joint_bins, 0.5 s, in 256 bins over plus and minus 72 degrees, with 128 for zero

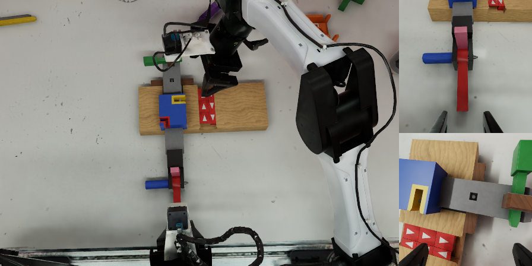R joints 25 138 119 -74 -28 -76, 384 -44 58, -22 40 -89, 97 21 -14, 91. L joints -100 111 63 -53 -51 -107, 78 1 47, 78 1 -63, 3 -100 2, 35. Camera 0 0 854, 31 -5 -95, -3 -100 4

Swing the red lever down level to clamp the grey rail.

128 128 129 127 128 128 255 128 128 128 128 128 128 93
